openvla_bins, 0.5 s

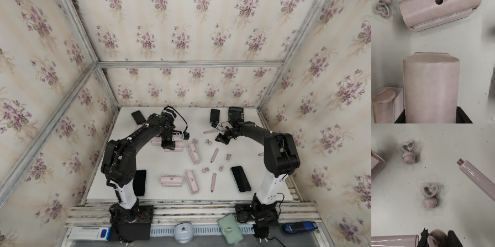R 201 96 960, -49 32 81, 52 -64 57, 21. L -72 123 864, 23 56 80, 3 81 -58, 46. Camera 875, 1 -63 -77

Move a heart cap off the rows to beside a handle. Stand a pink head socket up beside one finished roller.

103 150 118 128 103 99 40 149 82 157 142 133 132 111
